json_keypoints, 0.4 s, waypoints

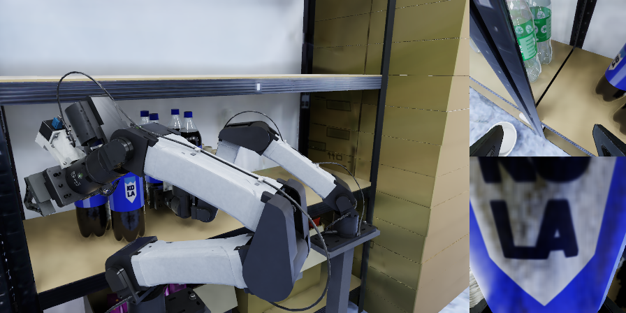R 477 48 64, 100 -2 1, -2 -100 1, 77. L 171 370 217, 76 44 -47, 50 -87 -1, 92. Camera -472 413 437, 79 -55 -26, -57 -82 0
{"right": {"points": [357.4, 49.6, 63.3, 478.2, 96.1, 63.7, 476.7, -0.7, 64.4]}, "left": {"points": [79.6, 316.7, 273.8, 198.9, 321.1, 216.6, 143.4, 417.9, 217.1]}}

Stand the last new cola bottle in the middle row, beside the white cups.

{"right": {"points": [359.0, 49.8, 63.6, 479.7, 104.3, 64.4, 478.2, -7.9, 64.9]}, "left": {"points": [79.3, 316.7, 274.0, 198.8, 319.9, 217.1, 143.7, 417.7, 217.5]}}
